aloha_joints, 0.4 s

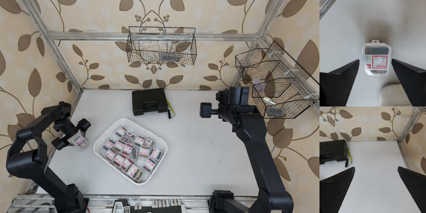R joints -1 71 75 -45 0 0, 356 -313 283, 77 -2 -64, -3 -100 0, 86. L joints 17 105 74 -62 -1 -37, 303 401 56, -5 0 -100, 81 -58 -4, 63. Camera -57 -56 791, 64 1 -77, 1 -100 0
[0.300, 1.825, 1.300, -1.086, -0.018, -0.649, 0.73, -0.018, 1.234, 1.316, -0.779, 0.006, 0.004, 1.00]

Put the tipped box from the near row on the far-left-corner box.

[0.250, 1.683, 1.275, -1.142, -0.009, -0.548, 0.74, -0.018, 1.234, 1.316, -0.779, 0.006, 0.004, 1.00]
